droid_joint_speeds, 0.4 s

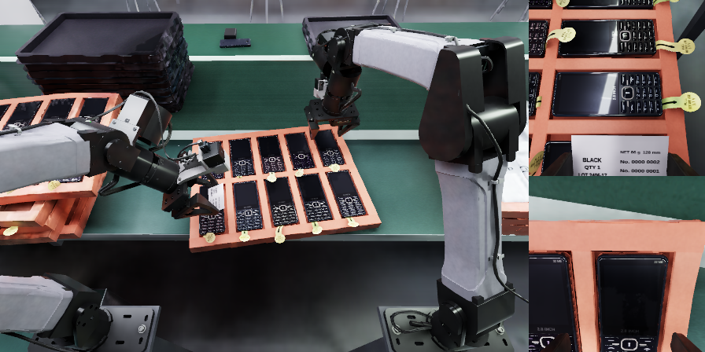R joints 20 128 113 -67 1 10, 436 -150 68, 11 3 -99, 16 -99 -1, 71. L joints -23 76 43 -32 36 51, 225 113 94, 9 -66 -74, -99 -14 1, 64. Camera -76 3 548, 61 1 -79, 0 -100 -1

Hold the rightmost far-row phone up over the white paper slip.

[0.00, -0.01, -0.02, 0.02, -0.01, 0.01, 0.22, 0.00, 0.00, 0.00, 0.00, 0.00, 0.00, 0.35]
